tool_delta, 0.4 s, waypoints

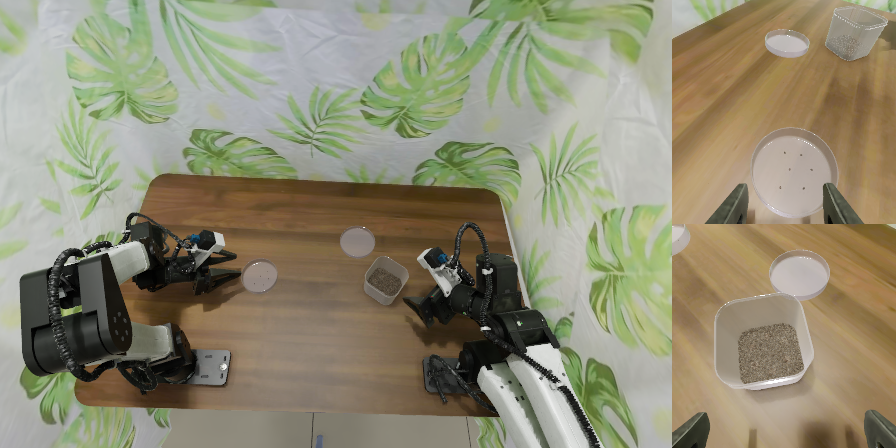R 207 733 283, -55 66 52, 71 4 70, 94. L -215 756 337, 86 42 28, 36 -11 -93, 45. Camera 835, 2 86 51, 100 -3 0

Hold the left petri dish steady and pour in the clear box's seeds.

R504491510509511488500 L502506507491514513499
